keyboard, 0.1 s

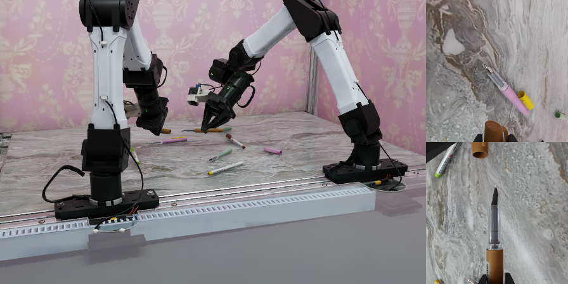R -21 308 1284, -58 73 -37, 28 61 74, 10. L -160 317 1304, 7 75 66, 22 -66 72, 16. Camera 376, 0 26 96, 100 0 0

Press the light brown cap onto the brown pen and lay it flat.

R> x10 L> d2 f1 s1 x16
